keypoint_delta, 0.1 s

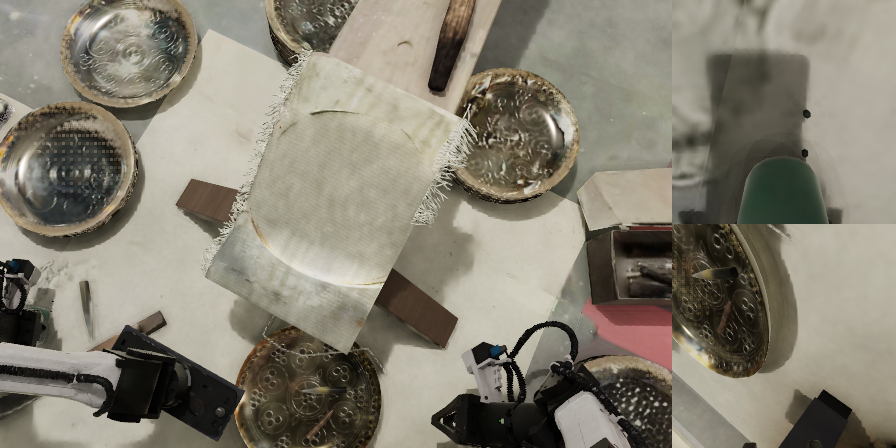R 165 904 -104, -61 79 -6, 78 59 -22, 22. L -535 1014 43, 6 100 8, 99 -5 -11, 28. Camera 1039, 0 98 22, 100 0 0

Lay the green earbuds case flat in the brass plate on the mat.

R500500500496497501503502499 L489490508461502503517498497
